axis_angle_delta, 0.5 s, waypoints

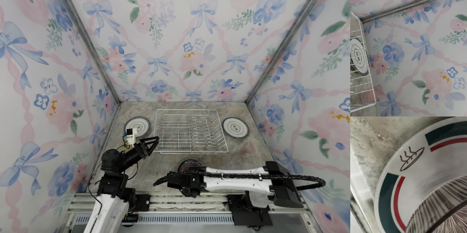R 76 0 85, 17 -2 -98, 95 -26 17, 4. L 212 161 288, 61 -79 4, -25 -15 96, 72. Camera -49 75 796, 62 0 -78, 0 -100 0

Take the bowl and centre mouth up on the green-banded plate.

right position: 1.0 -1.3 0.1; rotation: -0.69 -0.72 -0.12 4.7; gripper: 0.0
left position: 0.0 0.0 0.2; rotation: -0.47 -0.30 -0.83 0.6; gripper: 7.3
